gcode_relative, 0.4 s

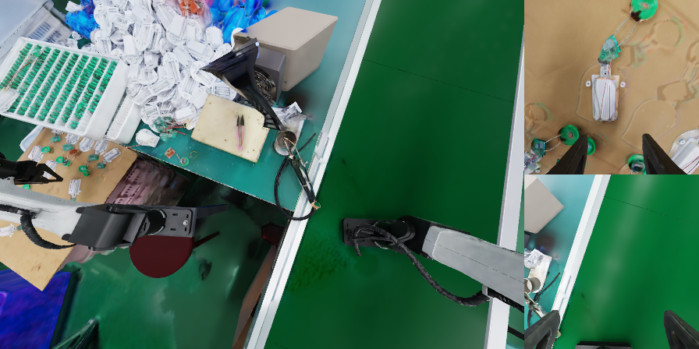R 276 -350 306, 44 3 -90, 0 -100 -3, 94. L 106 795 -73, -20 -5 -98, -15 99 -2, 50. Camera 74 4 442, 17 3 -99, 5 -100 -2

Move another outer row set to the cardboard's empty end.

T2 G91 G1 X-8.8 Y-5.0 Z-11.6 A0.3 B0.1 C-0.5 S51.0
